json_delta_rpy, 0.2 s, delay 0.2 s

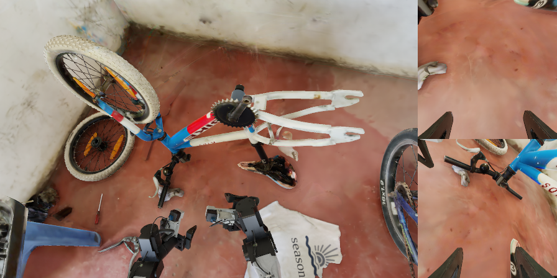R 351 12 183, 53 67 -51, 81 -23 54, 63. L 285 180 94, 71 -26 -66, -34 -94 1, 82. Camera 143 -203 1128, 41 28 -87, 12 -96 -25

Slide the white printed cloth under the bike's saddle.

{"right": {"position": {"x": 1.0, "y": -16.4, "z": 12.4}, "rotation": {"roll": -1.9, "pitch": -3.4, "yaw": -2.6}, "grip": 0.68}, "left": {"position": {"x": -8.2, "y": -28.6, "z": 1.2}, "rotation": {"roll": -0.1, "pitch": -0.8, "yaw": -2.6}, "grip": 0.90}}
